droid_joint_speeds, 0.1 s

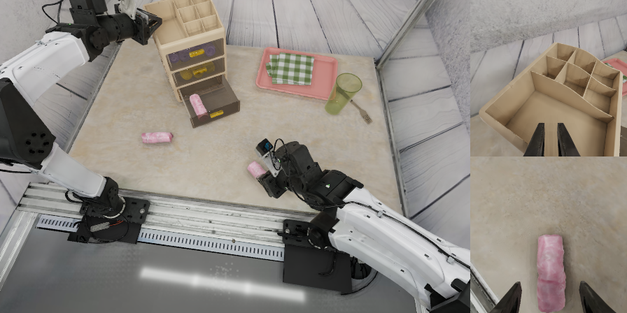R joints 48 43 21 -31 0 -1, 150 -139 76, 40 45 -80, 75 -66 0, 60. L joints 0 92 76 -8 26 12, 486 230 289, 82 -44 -35, -48 -88 -2, 13. Camera -102 -77 708, 42 6 -91, 14 -99 0

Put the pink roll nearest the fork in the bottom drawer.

[0.01, 0.08, -0.05, 0.09, 0.00, 0.01, 0.34, -0.02, 0.01, 0.02, -0.04, -0.03, -0.02, 0.87]
